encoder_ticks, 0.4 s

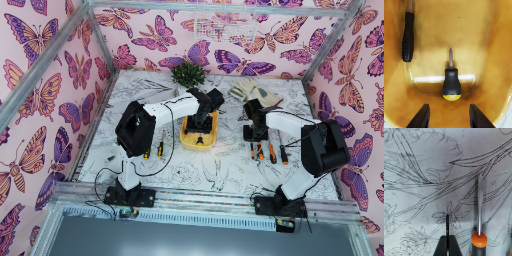R joints 21 95 57 -45 7 23, 293 -214 34, 17 -7 -98, -3 -100 7, 2. L joints -45 110 91 -64 -3 -43, 279 35 97, 11 -3 -99, -5 -100 3, 41. Camera -198 48 854, 55 2 -84, 6 -100 1
2289,3125,2698,1539,2133,2306,2,1534,3298,3081,1321,2015,1559,41

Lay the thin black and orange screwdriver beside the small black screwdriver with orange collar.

2289,3147,2670,1642,2106,2282,0,1525,3327,3102,1310,2005,1535,41
